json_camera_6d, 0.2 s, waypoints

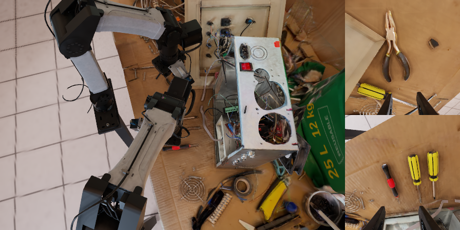R -1 60 743, 6 31 95, 12 -95 30, 47. L -11 -155 863, 0 34 94, -79 58 -21, 35. Camera 817, 0 -35 -94
{"right": {"position": [-0.001, 0.060, 0.743], "rotation": [-0.990, -0.099, 0.096, 0.123, -0.947, 0.296], "gripper": 0.047}, "left": {"position": [-0.011, -0.155, 0.863], "rotation": [0.618, 0.737, -0.273, -0.786, 0.581, -0.211], "gripper": 0.035}}

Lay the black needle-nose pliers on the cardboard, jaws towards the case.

{"right": {"position": [-0.003, 0.054, 0.741], "rotation": [-0.993, -0.105, 0.060, 0.117, -0.953, 0.280], "gripper": 0.048}, "left": {"position": [-0.014, -0.154, 0.863], "rotation": [0.617, 0.739, -0.271, -0.787, 0.575, -0.223], "gripper": 0.035}}
